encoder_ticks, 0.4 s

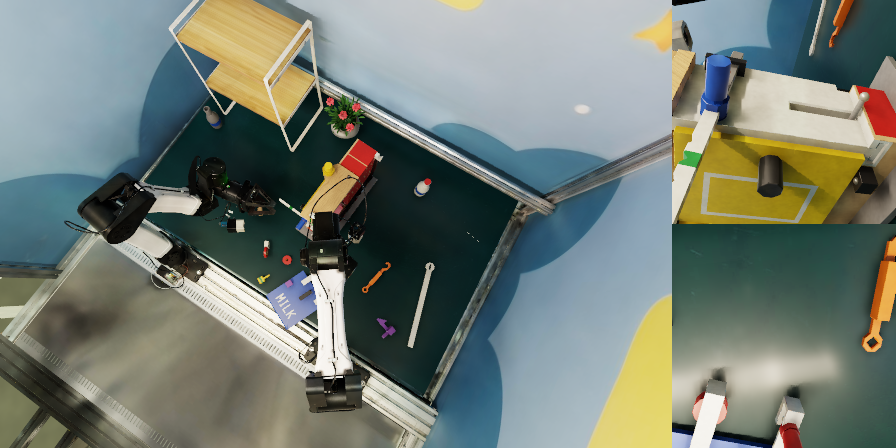R joints 37 93 84 -80 9 41, 249 -155 160, 11 -15 -98, -9 -99 14, 25. L joints -6 97 25 53 70 95, 285 110 117, 19 -98 -10, -24 5 -97, 49. Camera 183 -180 1007, 18 11 -98, 53 -84 1
2469,3107,3000,1136,2156,2519,25,1975,3148,2335,2652,2849,3130,49

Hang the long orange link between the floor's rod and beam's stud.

2309,3128,2983,1150,2036,2353,31,1980,3169,2337,2667,2866,3126,50
